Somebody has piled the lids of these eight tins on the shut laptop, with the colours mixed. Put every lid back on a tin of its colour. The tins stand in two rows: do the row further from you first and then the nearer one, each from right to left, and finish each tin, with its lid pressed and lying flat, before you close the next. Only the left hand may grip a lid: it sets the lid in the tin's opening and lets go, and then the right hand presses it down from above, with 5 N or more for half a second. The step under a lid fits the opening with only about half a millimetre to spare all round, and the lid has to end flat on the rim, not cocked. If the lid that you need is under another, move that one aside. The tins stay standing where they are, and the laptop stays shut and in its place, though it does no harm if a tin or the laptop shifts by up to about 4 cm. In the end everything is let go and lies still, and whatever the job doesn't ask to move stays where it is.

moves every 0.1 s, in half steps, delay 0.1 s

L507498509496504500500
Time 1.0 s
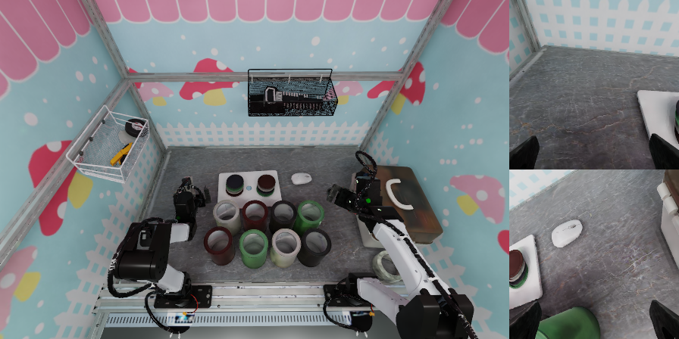C551 R585679361492571570591533477099 L434696381488534593599496514100

L514498518491508501500
L532492538483518504500
L547484555478526507500
L561488558471534508500
L568502550464536510500
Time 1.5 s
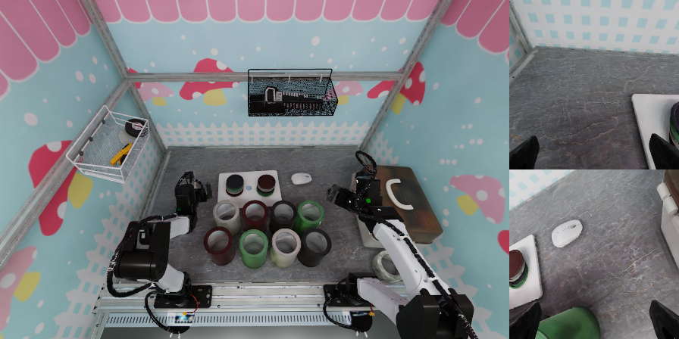C551 R585679361492571570591533477099 L437693387494539592600498508100

L574518537458538509500
L576524530455538510500
L581524518455538510500
L583522508458538509500
L586524495458536509500
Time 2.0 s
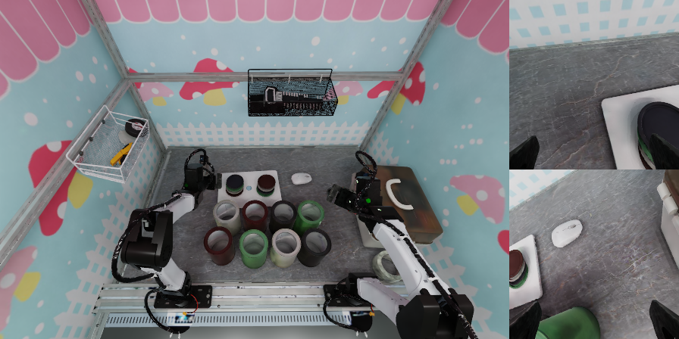C551 R585679361492571570591533477099 L451691398510556582599502487100

L587526486460536508500
L583532485465532508500
L572534485469526507500
L554532487474520505500
L542528493483514504500
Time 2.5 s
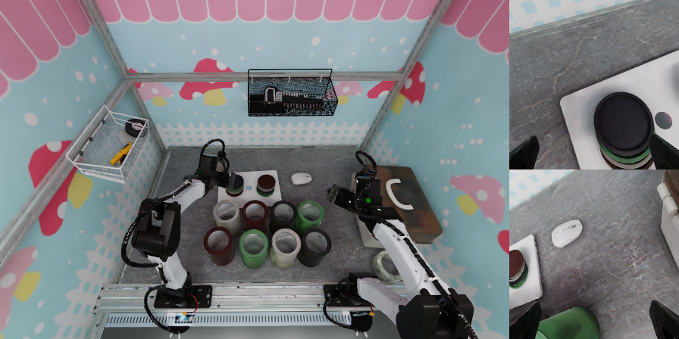C551 R585679361492571570591533477099 L467695398522571567595502468100

L534520500490510503500
L529516507496508500500
L528510511498506499500
L523504513
L519500512500504500500
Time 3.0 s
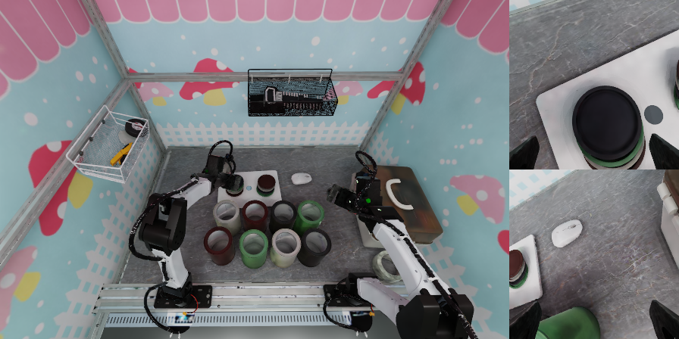C551 R585679361492571570591533477099 L472700397524576561593501463100

L517502511
L513504510500502500500
L512506507
L510504508
L507498509
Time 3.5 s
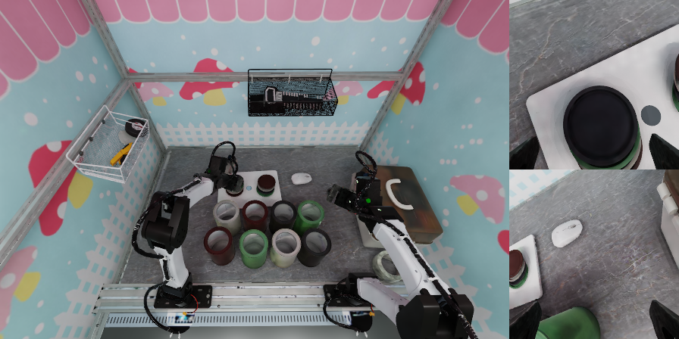C551 R585679361492571570591533477099 L474702397524577559592501461100

L505496510
L505496510
L505496510
L505496510
L505494510
L503492508
L502492507
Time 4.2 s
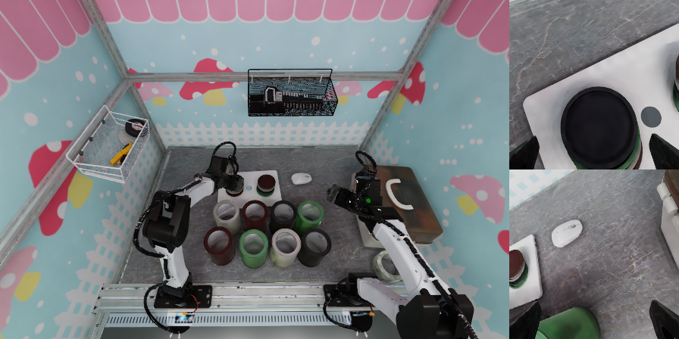C551 R585679361492571570591533477099 L475703397524577559592501461100

L501496503
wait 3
L505502504498500499500
L509508510
L513516511496500500500
L512524509493500502500
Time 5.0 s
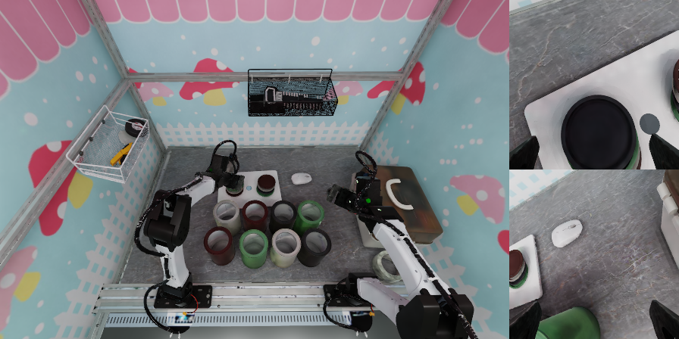C551 R585679361492571570591533477099 L476702399525576560592501461100

L509526505492500503500
L504520501492500503500
L501522496492498503500
L498524493492498503500
L498526493492498503500
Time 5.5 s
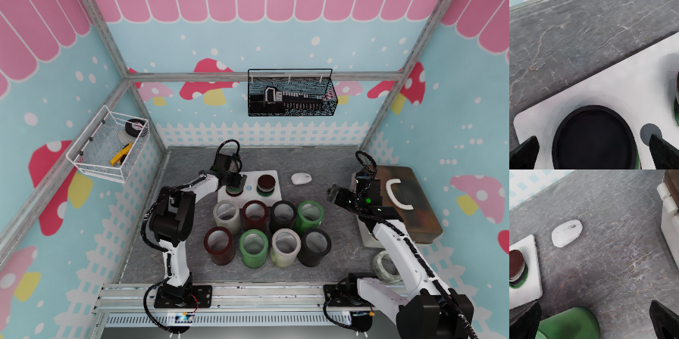C551 R585679361492571570591533477099 L478704402525577559592501460100

L497526492492500503500
L496522494493500502500
L496514494493500502500
L496510494
L496508494
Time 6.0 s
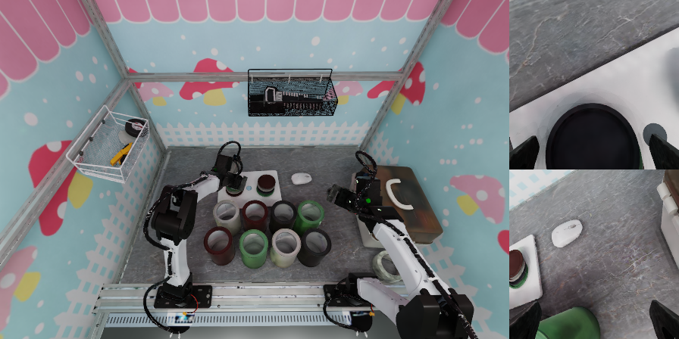C551 R585679361492571570591533477099 L478707401524578557592501460100

L494510493
L495512492
L495512492
L498508495
L497506497
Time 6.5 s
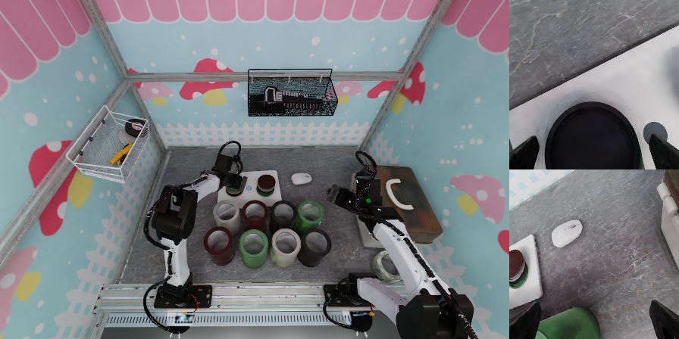C551 R585679361492571570591533477099 L478708401524579556592500460100

hold
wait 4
L500502500
L502502501502500501495
L500502500502500501495
L500502500502500501494
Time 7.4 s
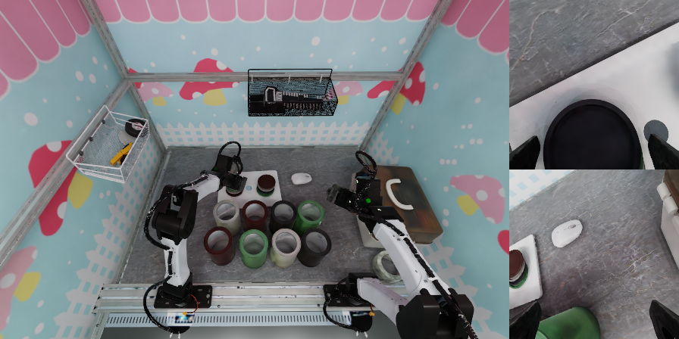C551 R585679361492571570591533477099 L478708401524580555592500460097

L500502500500500500494
L500502500500500500494
L500502500500500500494
L500502500500500500494
L500502500500500500494
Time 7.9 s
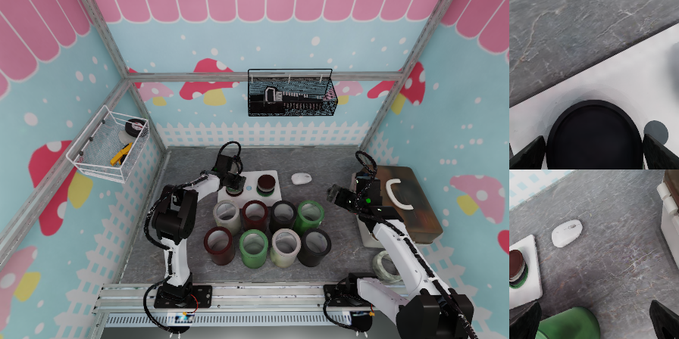C551 R585679361492571570591533477099 L478708401524580556592500460088

L501502498500500500495
L499502497500500500495
L498492499500500500507
L494482498
L477472499500496500500
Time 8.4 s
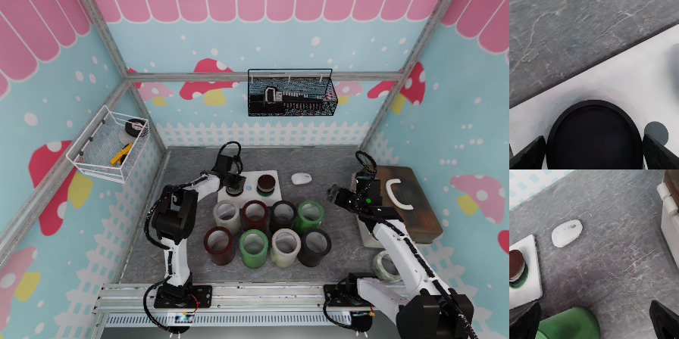C551 R585679361492571570591533477099 L478708401524579556592500460087

L456464502500492500500
L432460508503488499500
L411456515507484498500
L404456516509482499500
L409458512511484498500
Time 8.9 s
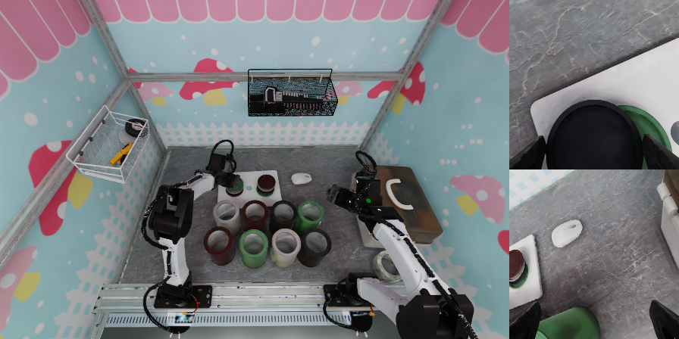C551 R585679361492571570591533477099 L468708403519580557595500467087

L417460511514484497500
L417462511516484498500
L419472505516482498500
L421482499518480498500
L429492494516482498500
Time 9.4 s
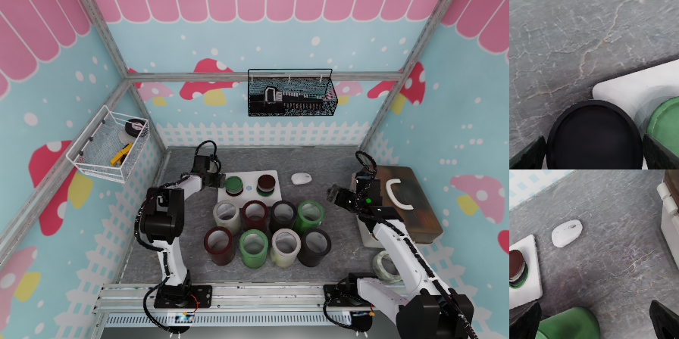C551 R585679361492571570591533477099 L453709404512579560598501479087

L434496494513482499500
L448492495509488499500
L461496489503490499500
L478498491
L488498498500498500500
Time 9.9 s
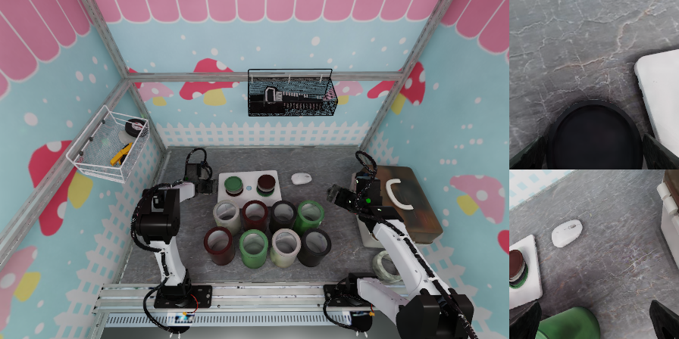C551 R585679361492571570591533477099 L441716399507579561599500488087

L492496503
L492498505500498500500
L492502505
L492504505
L492504505
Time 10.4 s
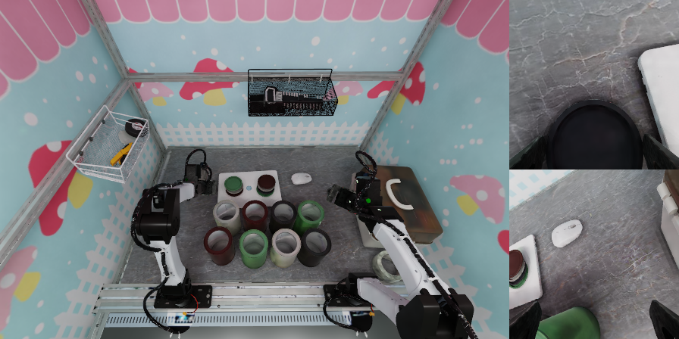C551 R585679361492571570591533477099 L441717399507579560599500488087

L492506503
L493506502497498501514
L492506499496498500513
L492500499498498499508
L494494500
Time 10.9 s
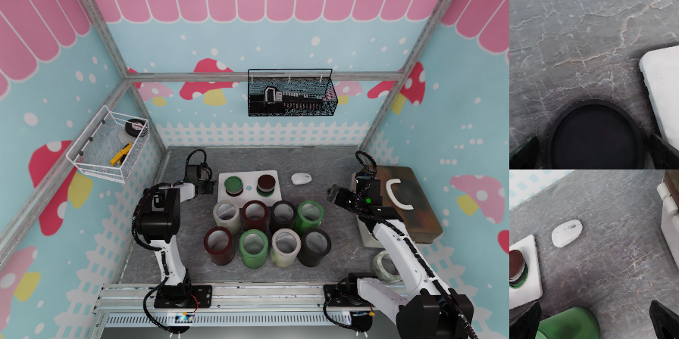C551 R585679361492571570591533477099 L441718399507579561599500488099

L494478500503498499500
L492460499507498498500
L491432501513498499500
L493404502519498496500
L503406503520502497500
L514424503518508498500
L540452496512520496500
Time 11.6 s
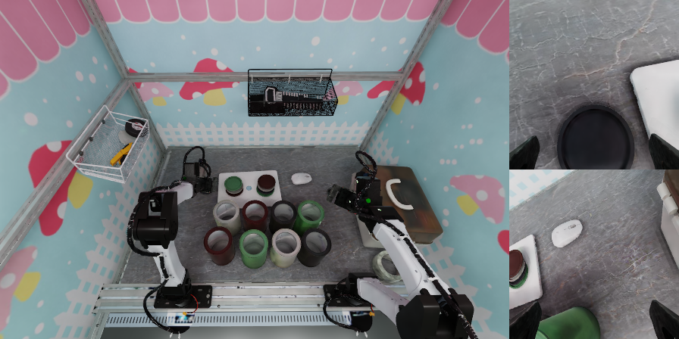C551 R585679361492571570591533477099 L441710400507575566599501488099

L565466493508530495500
L581462491510538495500
L593456493513542494500
L593454493515544495500
L591452492515544495500
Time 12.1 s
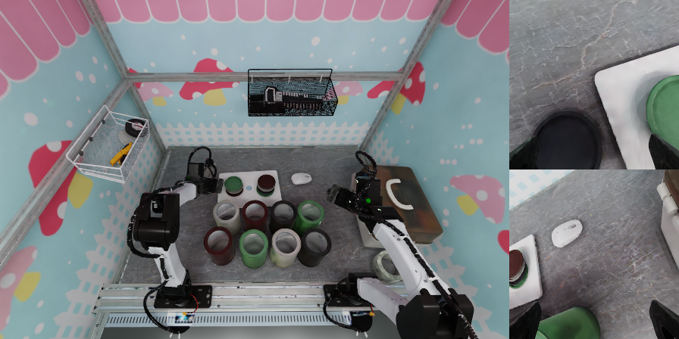C551 R585679361492571570591533477099 L452709399519574565596499473099

L588454494515542495500
L581454495515540495500
L567456498515534495500
L557456503515528495500
L547458505513524494500
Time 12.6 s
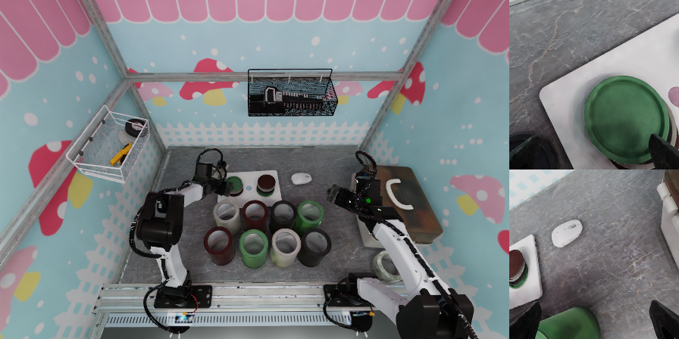C551 R585679361492571570591533477099 L465708396534572561588499452099

L545460507513522494500
L539462509513520494500
L538464508510518495500
L531466510510516495500
L531470510508514495500
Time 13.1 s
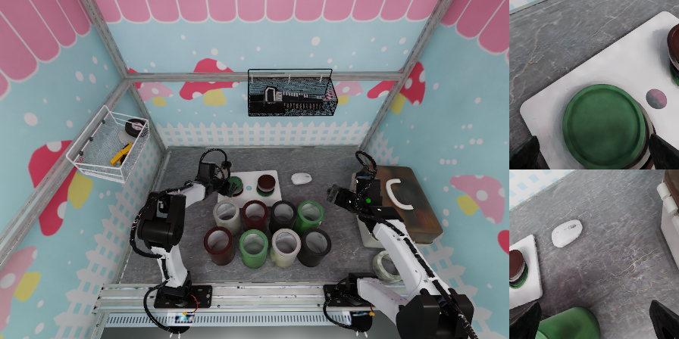C551 R585679361492571570591533477099 L471706396540570559583499445099

L529476507506514496500
L530478505506514496500
L526478506506512496500
L520480504506510496500
L515480506505508498500
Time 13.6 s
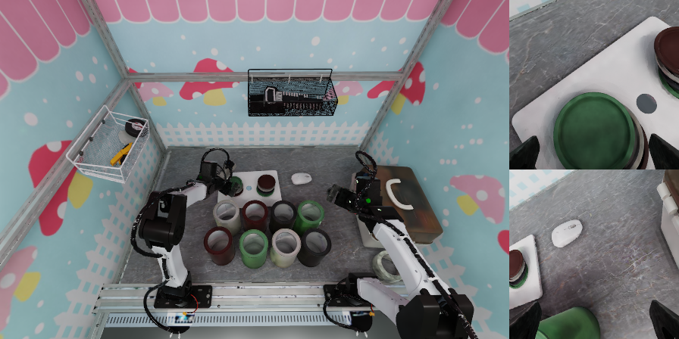C551 R585679361492571570591533477099 L474705396543569559581499441099

L515480506505508498500
L515480506505508498500
L515480506504506495500
L510482506503506497500
L507488503
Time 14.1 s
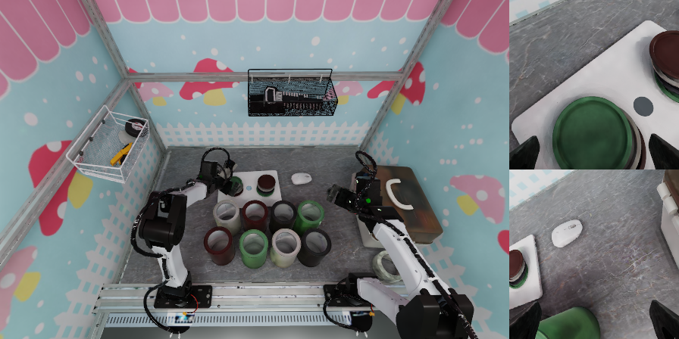C551 R585679361492571570591533477099 L475704397545567559579500439099

L504494500
hold
L500504496
L499504497
hold
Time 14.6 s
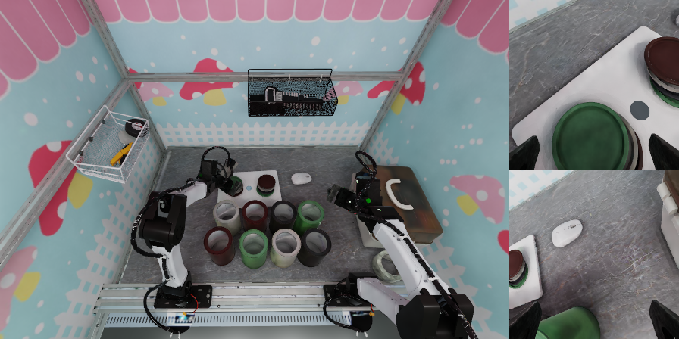C551 R585679361492571570591533477099 L476702397547566558578500438099

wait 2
L499506504
L501512509
L499520513497498503500
L501522515
L501518513
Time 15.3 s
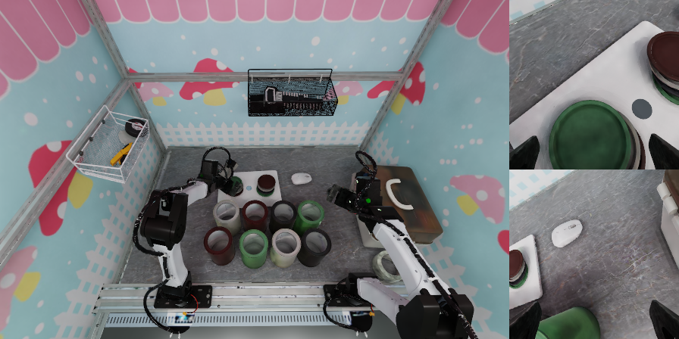C551 R585679361492571570591533477099 L476705397546568557578499438099

L498514510499498504500
L498512510
L498512512
L496514509500498504500
L497514507
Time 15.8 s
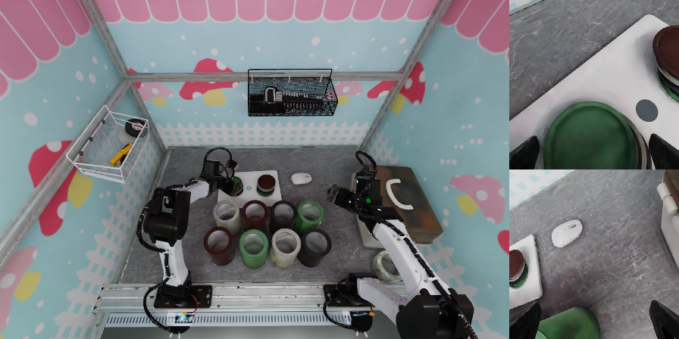C551 R585679361492571570591533477099 L476708398546569555578498437099

L495510509
L495504509
L495500509
L495500509
L495500509
L495500509
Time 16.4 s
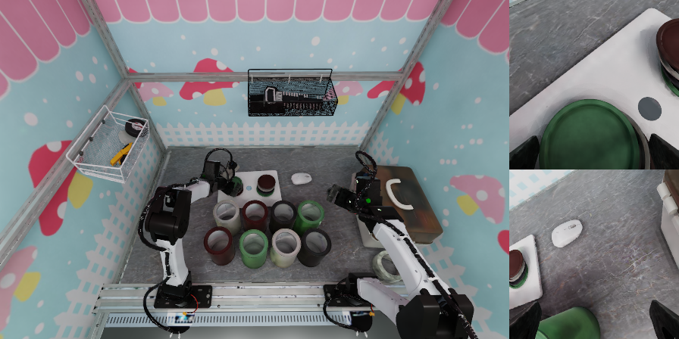C551 R585679361492571570591533477099 L476710398546570555578498437099

L497500507
L499500504
hold
hold
hold
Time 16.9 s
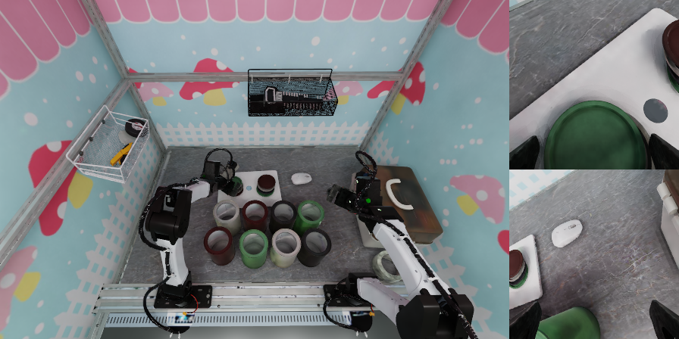C551 R585679361492571570591533477099 L476710399544570556579500438099

hold
L501500498497500501495
L501500498497500501495
L501500498497500501494
L499502497497500501494
L500504496497500501494
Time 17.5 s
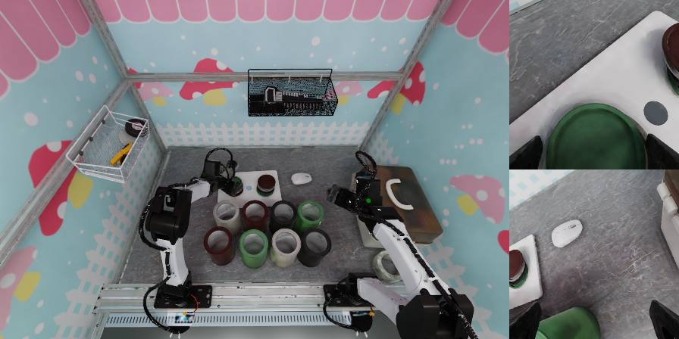C551 R585679361492571570591533477099 L476709400544570557579500438092

L500504496497500501494
L499502497498500499494
L499504497498500499494
L499502497498500499495
L499502497498500499495
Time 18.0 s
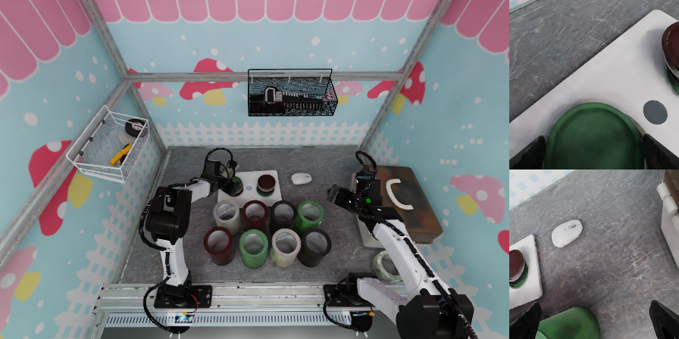C551 R585679361492571570591533477099 L476709399544570556579500438087

R503492493494498498495 L499492497498500499507
R506486485491496496495 L499482497
R515474467479492492494 L505460493
R522464455473488487494 L510438491500502500500
R525470441463486484494 L522418483502504501500
R521484429457482483494 L535398475504506501500
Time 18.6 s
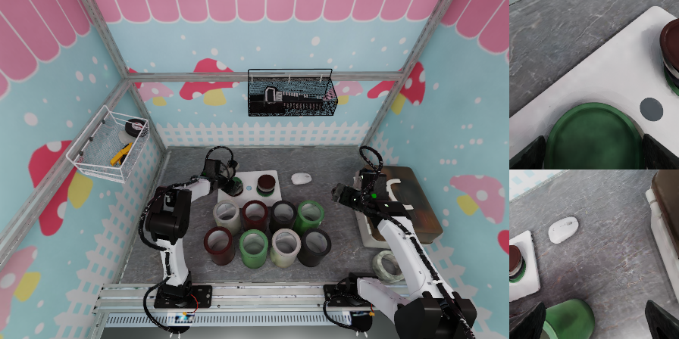C551 R588673358494575565593528476090 L476708398544573553578498438087

R520502422451482483494 L544390470506506502500
R522508416448482484494 L545392466504506501500
R522512416448482484494 L540404462501504503500
R524510415450482485494 L539412461499502502500
R523510419453482484494 L540416458499502504500
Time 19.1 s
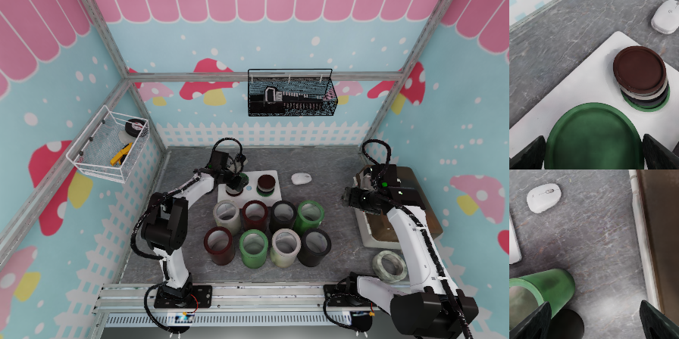C551 R592671348497589545597514479080 L486693393545574550574500432087

R524508421455482484494 L543416456499502502500
R519508434463486486494 L546418453499502502500
R517506444470488488494 L547420452499502502500
R511504461479492492494 L548428448499502504500
R508500473487496495494 L549434446499502504500
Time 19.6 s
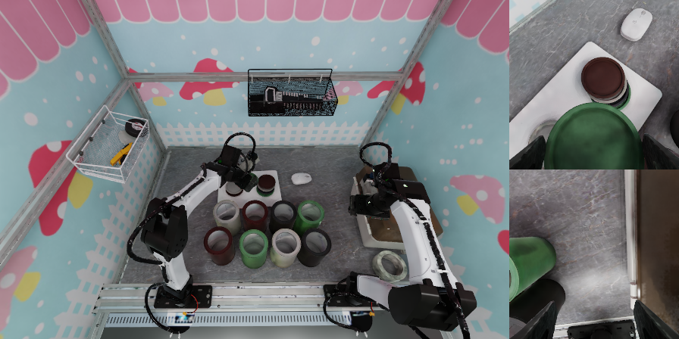C551 R595672338500596527599504485071 L496684386545577545570500429087

R505500482491498496494 L550440444499502504500
R505498487493498497494 L551444447499502502500
R504498489494498498494 L551448447499500502500
R504498491494498498494 L553452447499500502500
R503498493494500498494 L553460447499502502500
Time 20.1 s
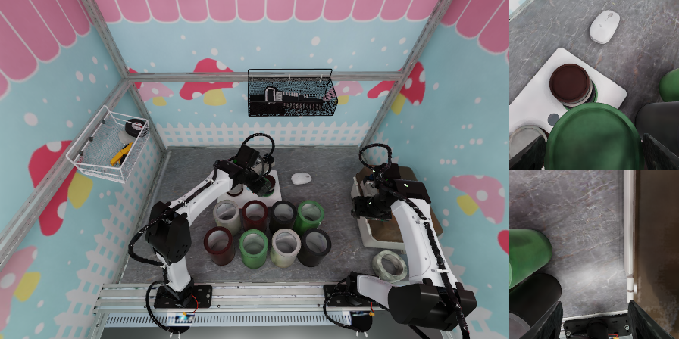C551 R596672336502597523599501487059 L510677374544581539564501423087

R502498494496500499494 L554468450499502502500
R501500496498500499494 L555478453497502503500
R499500497500500500494 L557486453496500505500
R498500499500500500494 L559496454493500506500
R500500500500500500494 L557504452493502508500
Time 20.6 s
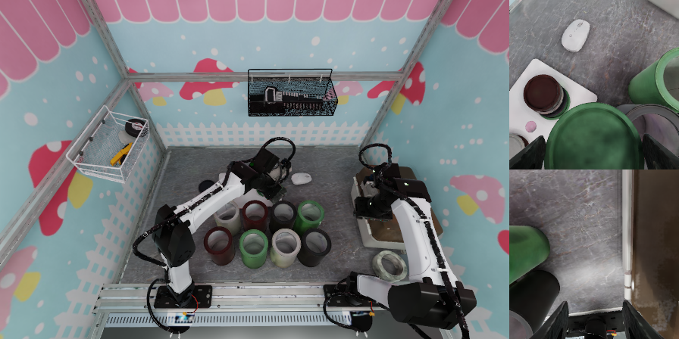C551 R596672335502598521599500487050 L522671364545582536559502419087

R500500500500500500494 L557508453493502508500
R500500500500500500494 L557506453493502506500
R500500500502500501494 L555506457493500506500
R500500500502500501494 L549506461494500504500
R500500500500500500494 L537504471496498505500
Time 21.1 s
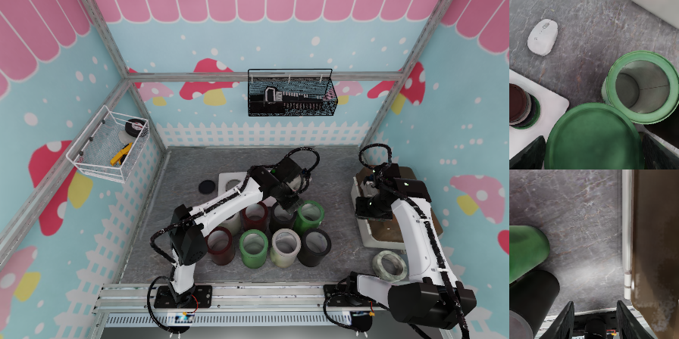C551 R596672335502598521599500487038 L537673352544586528553501415087

R500500500500500500494 L528506477496496505500
R500500500500500500494 L522506483
R500500500500500500494 L520504486499496502500
R500500500500500500494 L518506488
R500500500500500500494 L516502491499498502500
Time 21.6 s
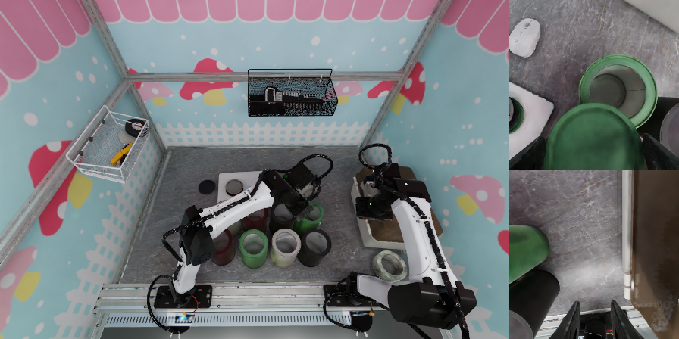C551 R596672335502598521599500487028 L543674346542587525551501414087

R500500500500500500494 L512500496
R500500500500500500494 L512500496
R500500500500500500494 L512502496
R500500500500500500494 L516504493498496499500
R500500500500500500494 L512502496
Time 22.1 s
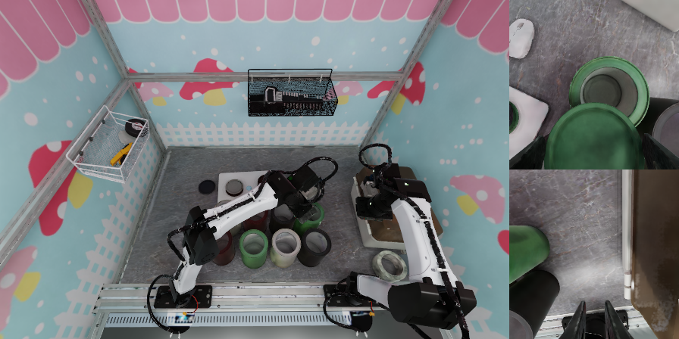C551 R596672335502598521599500487018 L546675345541588524550501413087

R500500500500500500494 L507502498
R500500500500500500495
R500500500500500500495 L503498503
R500500500500500500495 L503498503
R500500500500500500495 L503498503
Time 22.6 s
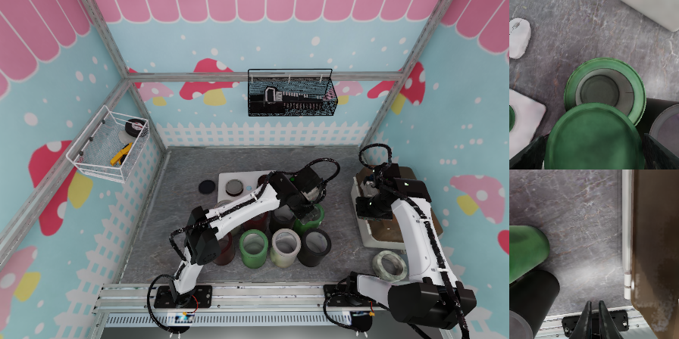C551 R596672335502598521599500487006 L547675344541588524550500414087

R500500500500500500495 L503498503
hold
hold
hold
R500500500500500500507
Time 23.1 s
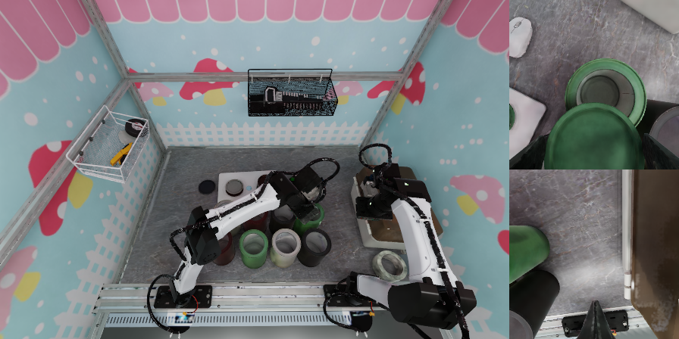C551 R596672335502598521599500487000 L547675344541588524552500414087

hold
L510500502503502499509
L518500503
L532502506503504497500
L540504507503504497500
L528506505
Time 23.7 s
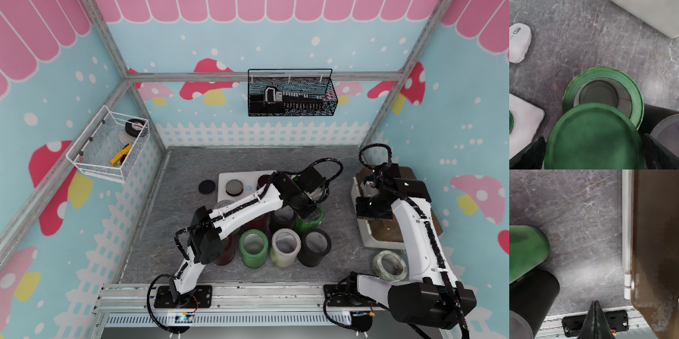C551 R596672335502598521599500487000 L551675345542587525551500414087

L526506504501504498500
L522504504
L524502505501504496500
L517504500
L511508498
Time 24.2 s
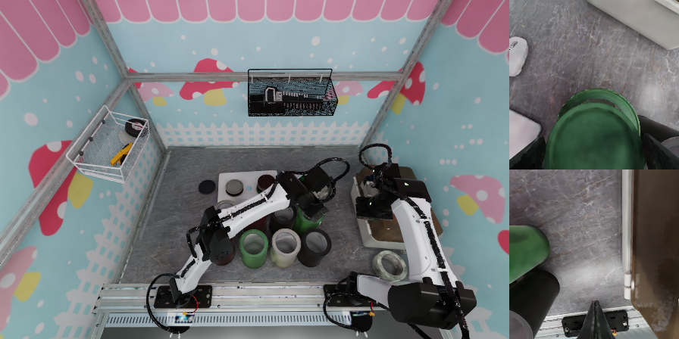C551 R596672335502598521599500487000 L556676346544586526550500413087

L514506503
L511506504
L506508502
L501512498
L499514497
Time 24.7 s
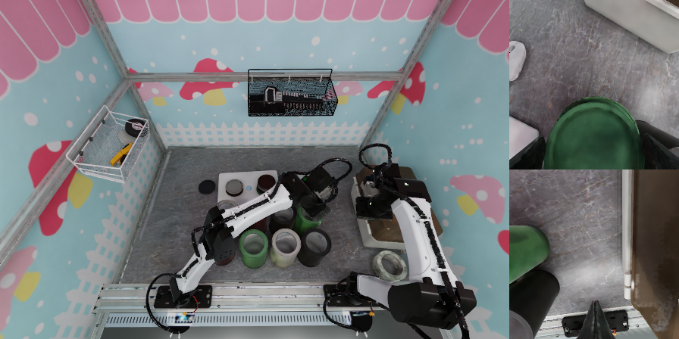C551 R596672335502598521599500487000 L559677347545586526550500413087

L499516497499502504500
L499516497
L499516497
L499514497
L499512497
L499512497
L499512497
L499510497
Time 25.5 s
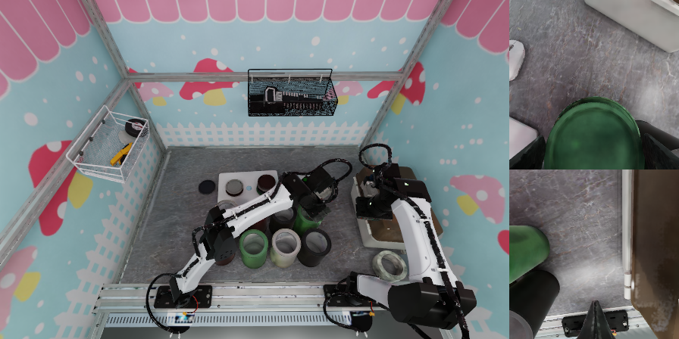C551 R596672335502598521599500487000 L559678347544586526550500413087

L498508499
hold
hold
hold
L502496501
